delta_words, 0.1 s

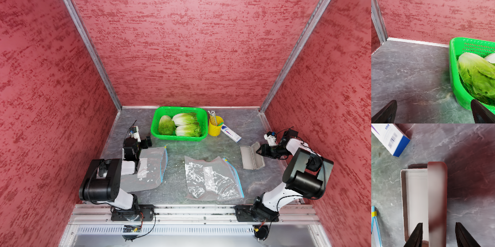R 457 809 428, -27 89 36, 94 32 -7, 40. L -264 757 515, -2 30 95, 99 -12 6, 93. Camera 882, 0 78 63, 100 -1 0

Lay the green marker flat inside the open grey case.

R right 4 up 11 near 4 tipnear 1 cw 1 close 1 L right 0
